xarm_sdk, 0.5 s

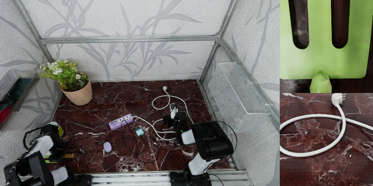R 372 -260 71, 90 7 -42, 13 -99 11, 92. L 140 398 19, 3 14 -99, 100 -1 3, 55. Camera -151 -55 896, 65 0 -76, -2 -100 -1
right.set_servo_cartesian([372.2, -259.7, 70.9, 165.4, -64.0, 20.8])
right.set_gripper_position(850)
left.set_servo_cartesian([140.2, 397.5, 18.7, 178.5, -8.3, 89.5])
left.set_gripper_position(509)

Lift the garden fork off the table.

right.set_servo_cartesian([372.2, -259.6, 71.0, 165.4, -64.0, 20.8])
right.set_gripper_position(465)
left.set_servo_cartesian([135.0, 396.1, 17.3, 179.6, -8.1, 89.4])
left.set_gripper_position(0)
